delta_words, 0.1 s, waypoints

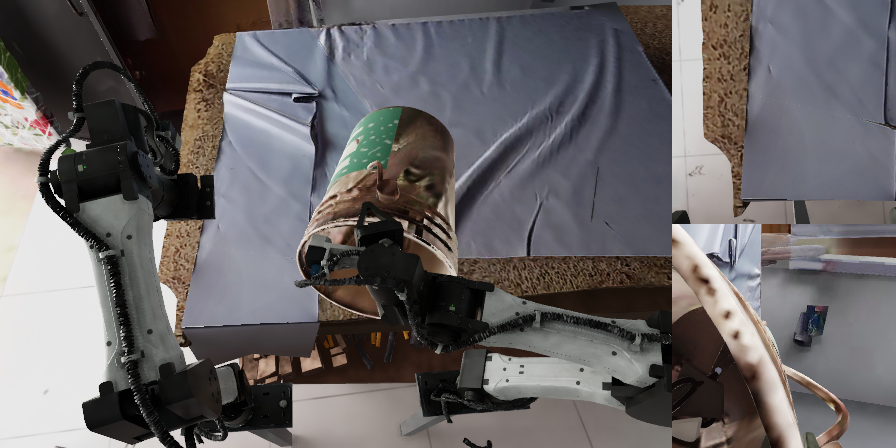R 52 544 362, -18 17 97, -8 -98 16, 13. L -256 541 375, -2 88 47, 100 -1 7, 94. Camera 853, 0 85 53, 100 0 0

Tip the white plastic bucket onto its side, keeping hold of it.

R left 2 up 3 near 2 ccw 1 tipleft 1 close 13 L right 0
